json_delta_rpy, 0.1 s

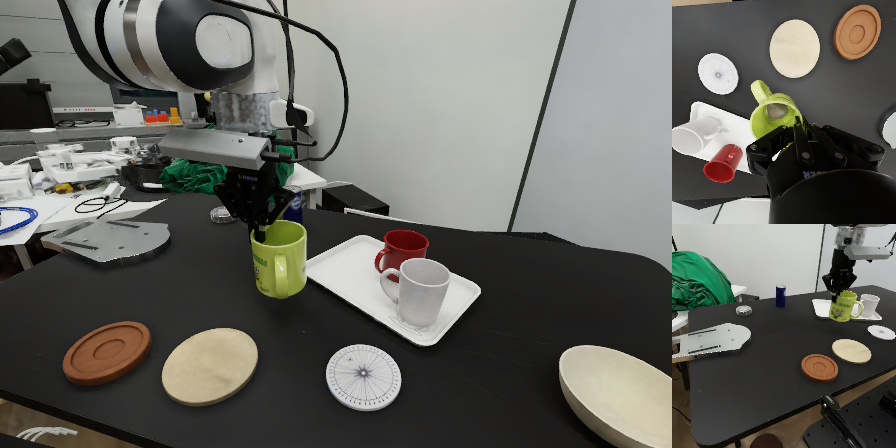R 465 -50 143, 1 1 -100, 14 99 1, 7. Camera 33 -261 392, 89 17 -43, 20 -98 3

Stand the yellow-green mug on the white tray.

{"arm": {"position": {"x": 8.2, "y": -4.4, "z": 0.3}, "rotation": {"roll": 0.0, "pitch": 0.0, "yaw": 0.1}, "grip": 0.00}}
